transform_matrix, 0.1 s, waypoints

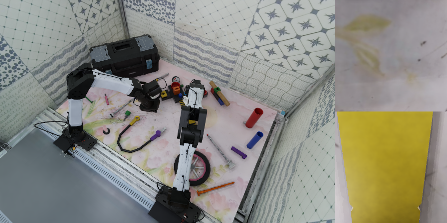R 419 -134 18, -2 1 -100, 76 -65 -2, 40. L 345 53 31, 26 -21 -94, 30 -91 28, 0. Camera -131 -339 964, 46 30 -84, 54 -84 0
right matrix: 0.653 0.757 -0.016 0.419 0.757 -0.653 0.007 -0.134 -0.005 -0.017 -1.000 0.018; gripper: 0.040
left matrix: 0.919 0.297 0.258 0.345 0.353 -0.912 -0.208 0.053 0.173 0.282 -0.944 0.031; gripper: 0.000

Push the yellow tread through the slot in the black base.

right matrix: 0.747 0.665 0.001 0.425 0.665 -0.747 -0.001 -0.135 0.000 0.002 -1.000 0.016; gripper: 0.000
left matrix: 0.918 0.309 0.248 0.344 0.364 -0.905 -0.220 0.053 0.157 0.292 -0.943 0.033
